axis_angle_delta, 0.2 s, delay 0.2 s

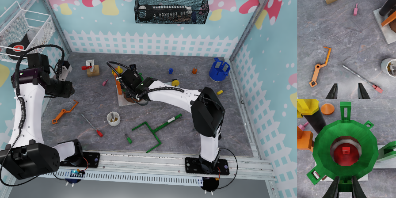R 333 57 152, 68 18 -71, 25 -97 0, 18. L 238 337 229, 48 -7 -87, -14 -99 1, 28. Camera -198 -32 845, 56 2 -83, 5 -100 1

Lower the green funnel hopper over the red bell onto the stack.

right position: 0.2 -0.2 -1.4; rotation: -0.46 0.31 0.83 0.3; gripper: 0.0
left position: 0.0 0.0 0.0; gripper: 2.8
